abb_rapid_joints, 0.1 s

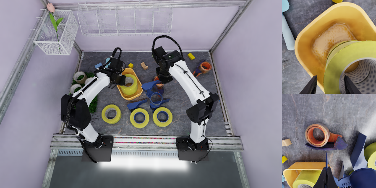R joints 30 118 121 -85 6 98, 371 -110 179, 16 -2 -99, -92 -36 -14, 3. L joints -20 106 82 -46 -4 -9, 401 172 98, 34 -6 -94, -17 -99 0, 46. Camera 0 0 851, 38 3 -93, 2 -100 -3
T_ROB_R: MoveAbsJ [29.8,118.4,121.0,-85.2,5.9,97.6], vmax, fine, tool0;
T_ROB_R: g_MoveTo 2.7;
T_ROB_L: MoveAbsJ [-19.9,105.6,81.8,-46.0,-3.9,-9.2], vmax, fine, tool0;
T_ROB_L: g_MoveTo 46.3;

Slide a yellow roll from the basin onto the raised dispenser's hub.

T_ROB_R: g_MoveTo 0.0;
T_ROB_L: MoveAbsJ [-20.1,105.9,80.4,-43.9,-4.0,-9.4], vmax, fine, tool0;
T_ROB_L: g_MoveTo 46.4;
